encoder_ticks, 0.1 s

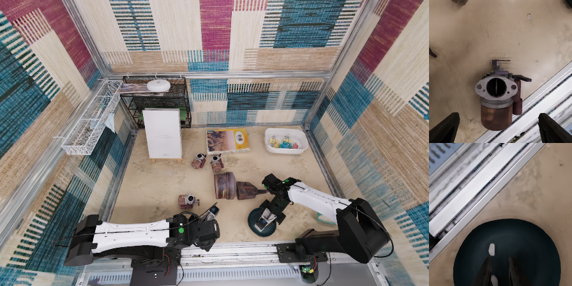R joints 28 77 39 -58 -28 -106, 109 -158 45, -33 37 -87, 74 67 1, 18. L joints -82 60 38 -49 -16 -38, 78 99 85, 31 -26 -92, -66 -75 -1, 85. Camera -111 54 895, 63 -1 -78, -3 -100 -1
2365,2928,2487,1392,1732,844,18,1111,2731,2481,1489,1862,1611,85

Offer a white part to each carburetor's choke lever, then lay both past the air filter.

2365,2919,2473,1377,1729,837,17,1111,2730,2481,1489,1862,1611,86
